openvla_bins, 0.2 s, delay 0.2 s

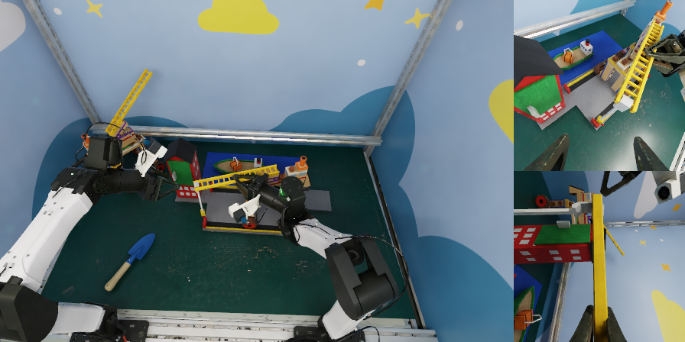R -60 23 819, -86 -43 29, 4 -62 -79, 10. L -242 29 772, 68 5 73, 66 39 -64, 61. Camera 901, 3 -62 -78

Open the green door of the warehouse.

127 122 131 127 136 142 16 122 130 136 121 127 100 170
